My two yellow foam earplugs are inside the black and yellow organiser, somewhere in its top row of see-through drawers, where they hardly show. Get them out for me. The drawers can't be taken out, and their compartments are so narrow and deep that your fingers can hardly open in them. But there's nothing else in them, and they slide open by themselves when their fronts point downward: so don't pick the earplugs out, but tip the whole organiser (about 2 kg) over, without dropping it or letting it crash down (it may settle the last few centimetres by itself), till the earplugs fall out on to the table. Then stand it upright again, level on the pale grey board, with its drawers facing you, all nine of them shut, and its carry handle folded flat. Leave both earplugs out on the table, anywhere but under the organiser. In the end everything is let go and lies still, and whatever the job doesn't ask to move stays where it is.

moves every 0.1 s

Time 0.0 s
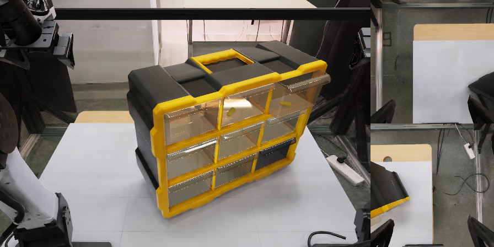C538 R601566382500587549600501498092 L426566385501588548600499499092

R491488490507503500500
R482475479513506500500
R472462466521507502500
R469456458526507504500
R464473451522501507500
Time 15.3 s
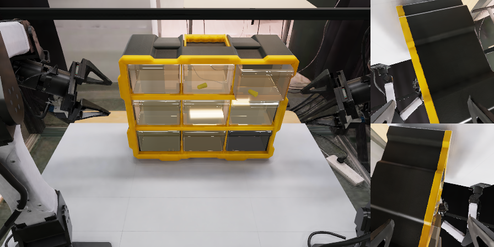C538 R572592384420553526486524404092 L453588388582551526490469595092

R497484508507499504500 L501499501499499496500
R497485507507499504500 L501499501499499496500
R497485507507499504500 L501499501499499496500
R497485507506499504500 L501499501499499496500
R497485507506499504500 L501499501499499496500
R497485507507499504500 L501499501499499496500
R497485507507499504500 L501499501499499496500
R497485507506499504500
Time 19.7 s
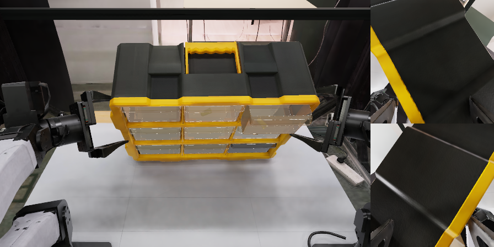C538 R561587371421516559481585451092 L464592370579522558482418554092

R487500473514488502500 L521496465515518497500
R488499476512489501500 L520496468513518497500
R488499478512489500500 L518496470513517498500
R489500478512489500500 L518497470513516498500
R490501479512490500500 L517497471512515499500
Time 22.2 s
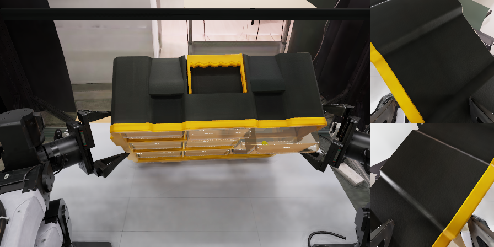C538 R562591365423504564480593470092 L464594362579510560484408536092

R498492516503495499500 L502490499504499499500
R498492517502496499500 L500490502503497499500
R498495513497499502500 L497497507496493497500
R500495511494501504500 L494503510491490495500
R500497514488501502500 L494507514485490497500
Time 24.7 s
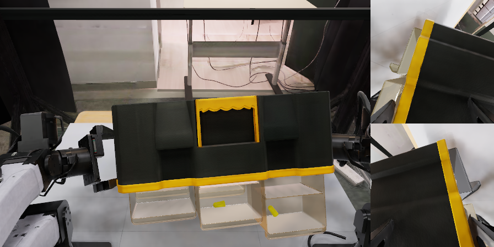C538 R562610373424535554483570430092 L465612363577537552478438576093

R471452465529471517500 L525457476534524492500
R471437472530470515500 L526441486535526494500
R470429473531469512500 L527432491536527495500
R471441469522469510500 L527441485527527495500
R472444471520471506500 L527441485525527496500
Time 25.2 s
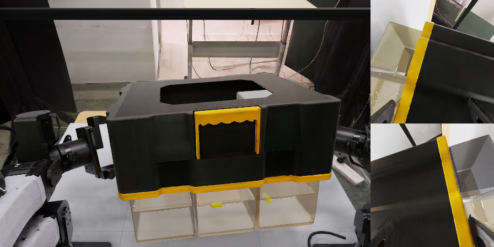C538 R562600376423514562481588456092 L465605369576522561481417553093

R473440475524472503500 L528433490529527498500
R473429481531474501500 L527421495535527500500
R473442477524474500500 L527432487529526500500
R473438480526476498500 L527427489531525502500
R474430483531478496500 L527421492534524503500
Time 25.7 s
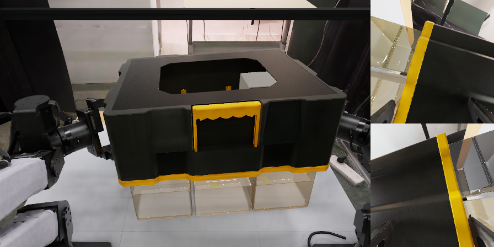C538 R562589379423501564479594473092 L465595376578510562482409537093

R473437481527477496500 L526427488531523503500
R473433482529479495500 L526424488533522504500
R474432482532481494500 L526422489535522506500
R474441481527481494500 L526431486531521506500
R475436481530483493500 L527427486534520507500
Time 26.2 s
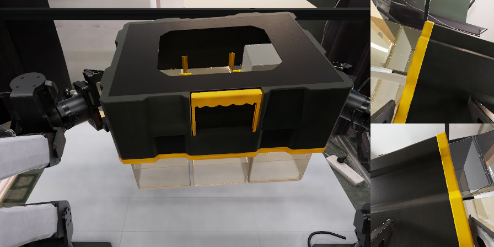C538 R562573383424486563479598496092 L465579384579495561483403515093

R476433481533484492500 L527425486537519507500
R475441481529484492500 L527432484533518507500
R475438481532486492500 L527429484535516508500
R476438481534487492500 L526428483538514508500
R476445480530487492500 L526435481534514508500
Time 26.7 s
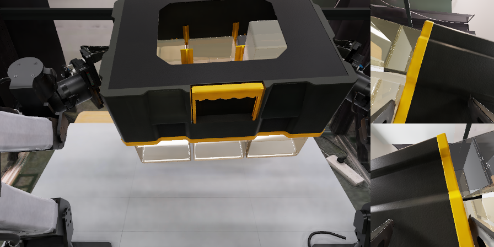C538 R563559386425473560480596519092 L466566389580482557484402492093

R476441479532489492500 L526433480535511507500
R476444478533490492500 L526435478536509506500
R476441479535491492500 L525432479539508506500
R475444477535492493500 L524435478538507506500
R475448476533492493500 L524439477536506506500
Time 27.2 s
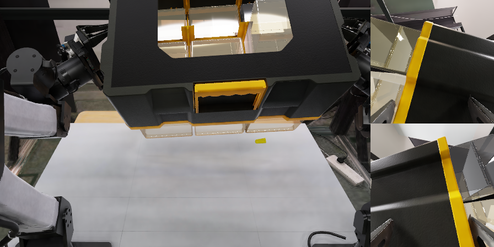C538 R564548388427460555481589540092 L466554391579469554484406470093

R475458475527492492500 L524449475531507506500
R475465474523491491500 L524456474526508507500
R475469472520490491500 L524460473524508507500
R474470472520490491500 L524460472523509507500
R474470472520490491500 L524460472523509507500
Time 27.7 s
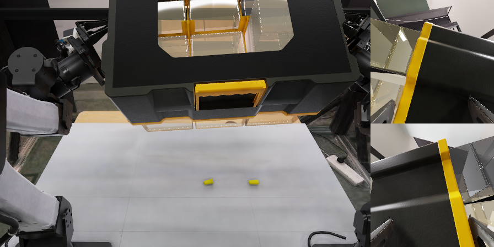C538 R564546389428457555482587545092 L466553392578466553484408465093

R474470472520490491500 L524460472523509507500
R474470472519489491500 L524460472523509507500
R474470472519489491500 L524460472523509507500
R474470472519489491500 L524460471522509507500
R474470472519489491500 L524460471522509507500
R474470471519489491500 L524459471523509507500
R473484471512488489500 L525466468519509508500
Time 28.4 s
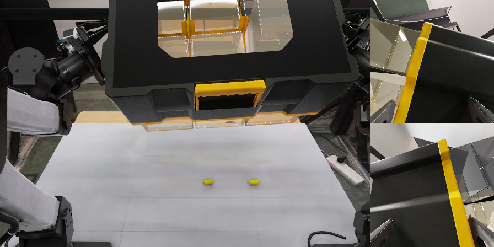C538 R564546389428457555482587545092 L466553392578466553484408465093

R471497470506488487500 L526473466515510508500
R470506467501486486500 L526480463510512509500
R469509460500484485500 L526483457509513510500
R469514456498481485500 L526489453506516510500
R469518452496478485500 L525493451504518510500
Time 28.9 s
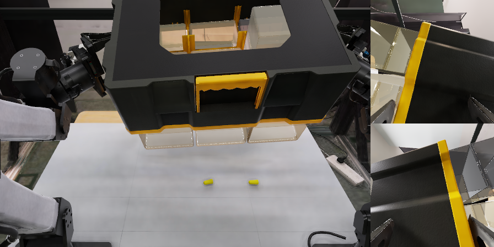C538 R565555390430471565481596522092 L467562391579479558484402487093

R468521448495476486500 L524497449502519510500
R467523445494475486500 L523500448501519509500
R467522442495474487500 L522501447501518508500
R467520440496473488500 L522500447502518507500
R467505445504472489500 L521487455509517506500
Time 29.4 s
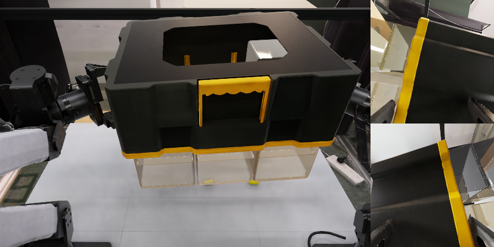C538 R565573384429494571480597488092 L467578382582498557484403519093

R466503444505471491500 L521486456509518506500
R466506441502469493500 L520491455506518505500
R466503443505469493500 L520488457508518505500
R465502442504467495500 L520489456507519503500
R465503439501466497500 L519491454504520502500
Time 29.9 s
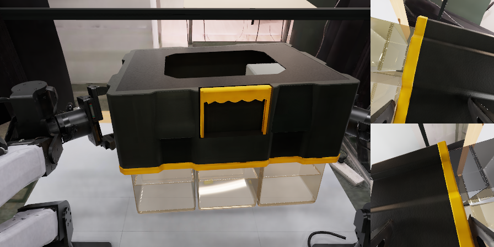C538 R565586377430508571479592468092 L467589375583509555484409538093

R464497441504466498500 L519487457506520502500
R464496440504465501500 L519487457506520501500
R464494439503464503500 L519488456504521499500
R464494438502464505500 L519489455503521497500
R464490441504464507500 L518487457503521495500
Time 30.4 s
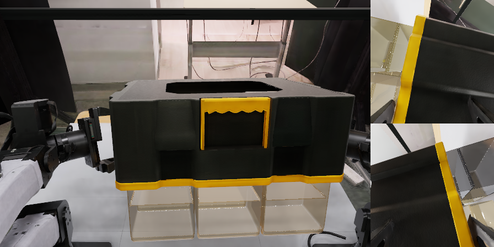C538 R565599368430525567478582447092 L467599366583520552486417554093

R464484445505464510500 L519487460502521494500
R464480448506465512500 L519484462502521492500
R464474454508466514500 L519479468504520491500
R464470458509467515500 L518476472505519490500
R465469465508468516500 L518475479504518490500
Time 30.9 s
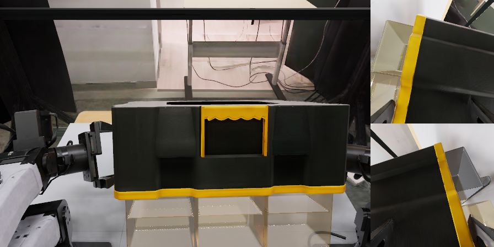C538 R565607363430535562478573435092 L467606361583528548486426566093

R465469472506468516500 L518475485502518490500
R466469478504470516500 L517474492499516491500
R468467484503472516500 L517473497498515492500
R469460492501473515500 L517465504497514493500
R471462499495475515500 L518462508492514492500
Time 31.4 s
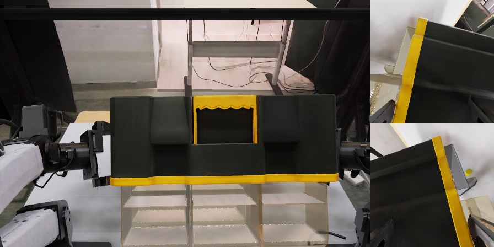C538 R563609365425541552479560423092 L466610365581537545485439578093

R473463505491478514500 L521459511488515491500
R473465508489480513500 L522460514486514490500
R472468511488481513500 L523462515485514489500
R472470513486483513500 L524464516484513489500
R471473514485484513500 L525466518483513489500
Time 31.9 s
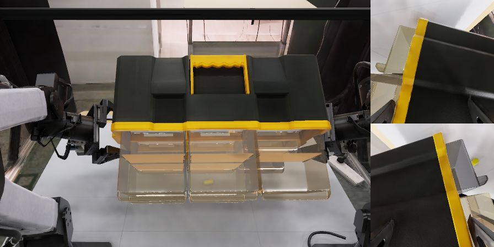C538 R563605374422550538481538410092 L465607374581548532486462592093

R470476515484485513500 L526470518482512489500
R469480515482486513500 L527473520483511489500
R468481516481487513500 L528475520483511489500
R467483515482487514500 L529476519484511488500
R466483513483488514500 L531476518486511488500
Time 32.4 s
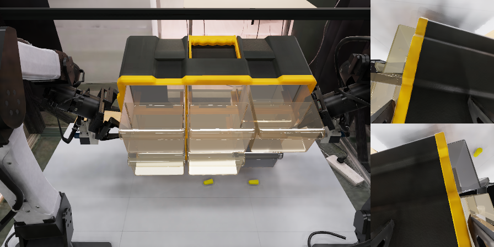C538 R563604387421558518482506402092 L465605387582556513486498599093

R465484510486489515500 L532477515489510488500
R464484508488489515500 L532477513491510487500
R464483504490490516500 L533477509494510487500
R463483502492490516500 L533476506496510487500
R467486500494492514500 L529479504499508489500
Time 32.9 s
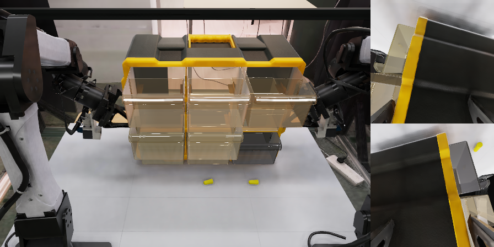C538 R563605393420560508482488402092 L466607394582557502485517597093

R470488498496493512500 L526482503501507491500
R470488496498493512500 L525482500503507492500
R474490496498493511500 L522483500503507493500
R476491496498494509500 L520485500503506495500
R478493497498495508500 L518487501503506496500
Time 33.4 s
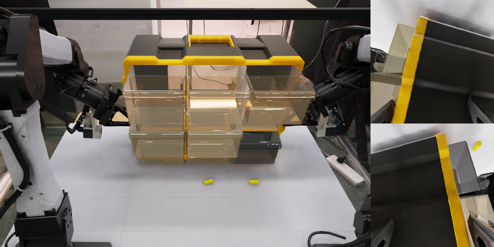C538 R563605394420560506482486403092 L466607394582557501485520597093

R480495497499495507500 L515489501503505497500
R483497498499496506500 L513491502503505498500
R485498498498496505500 L511493502503504499500
R485499498498496504500 L511493503503504499500
R485499498498496504500 L511493502503504499500
R485498499499496505500 L511493502503504499500
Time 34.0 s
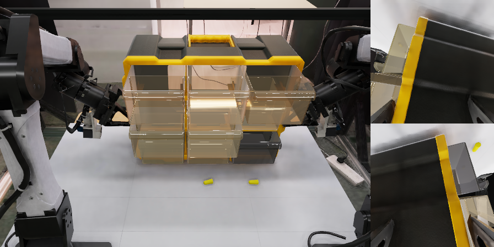C538 R563606394421561505482485403092 L466607394582557501485520597093

R485497499499496505500 L511493501502504499500
R485497499499496505500 L511493501502504499500
R485497499499496505500 L511493502503504499500
R485497499499497505500 L511493502503504499500
R485497499499497506500 L511493501502504499500
R485497499499497505500 L511493501502504499500
R495499500499496503500 L502495500503502502500
R505501501500496501500 L493497498503501504500
R513497499505496501500 L484492495507501504500
R521490499511497501500 L478488492511502504500
